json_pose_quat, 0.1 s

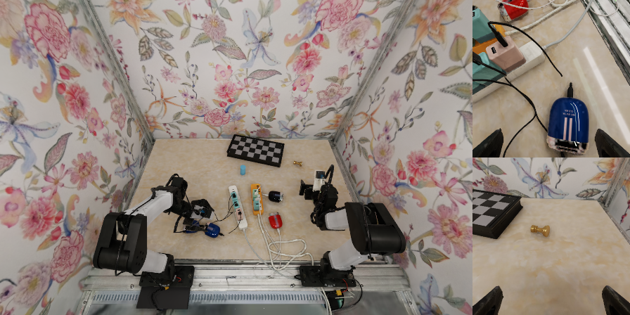R 375 -321 95, 94 -8 -33, -7 -100 5, 94. L 195 159 88, -8 -72 -69, -95 27 -16, 84. Camera -137 34 890, 64 1 -77, 0 -100 -1
{"right": {"position": [0.375, -0.321, 0.095], "rotation": [0.039, 0.815, -0.013, 0.578], "gripper": 0.094}, "left": {"position": [0.195, 0.159, 0.088], "rotation": [0.261, 0.530, -0.752, 0.292], "gripper": 0.084}}

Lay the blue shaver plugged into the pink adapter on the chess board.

{"left": {"position": [0.187, 0.159, 0.087], "rotation": [0.276, 0.533, -0.748, 0.282]}}
